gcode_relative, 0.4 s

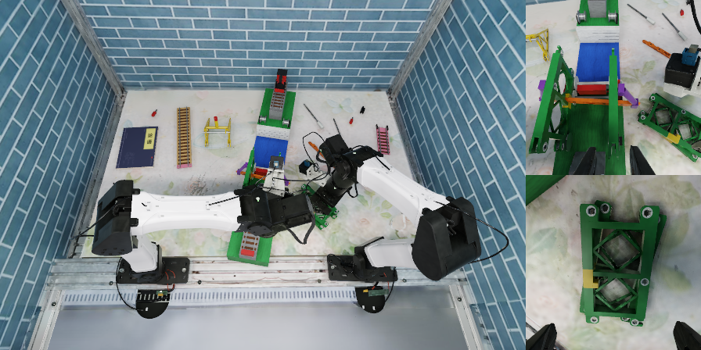R 196 -200 93, 5 14 -99, 75 -66 -5, 92. L 175 -36 205, 77 -14 -62, -19 -98 0, 28. Camera -171 13 890, 49 -3 -87, -1 -100 2

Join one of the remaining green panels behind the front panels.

T1 G91 G1 X-5.6 Y-3.3 Z-9.2 A-3.4 B1.1 C-0.8 S92.4
T2 G91 G1 X-0.6 Y-0.9 Z-0.3 A0.1 B0.0 C0.0 S28.2
